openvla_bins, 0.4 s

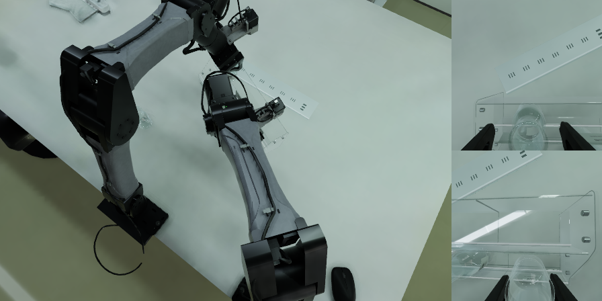R 68 -52 632, 38 -2 92, 49 85 -18, 44. L 18 -269 665, 43 1 90, 48 84 -24, 71. Camera 698, 0 -31 -95

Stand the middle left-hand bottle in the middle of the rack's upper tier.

128 128 128 128 128 128 83 71 143 126 145 117 120 200
